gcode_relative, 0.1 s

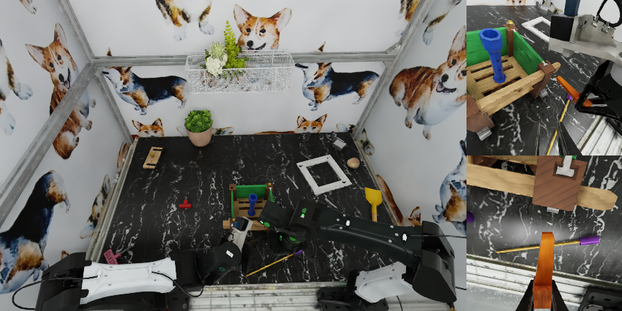R 132 -86 120, 7 9 -99, 16 -98 -8, 15. L 141 5 156, 58 -67 -47, -63 -73 27, 18. Camera -130 61 891, 64 -1 -76, -3 -100 -1

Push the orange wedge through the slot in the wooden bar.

T1 G91 G1 X5.4 Y-1.2 Z-1.2 A-0.4 B0.2 C-0.3 S0.0
T2 G91 G1 X-8.1 Y-3.5 Z-9.3 A0.8 B-2.0 C0.7 S18.1
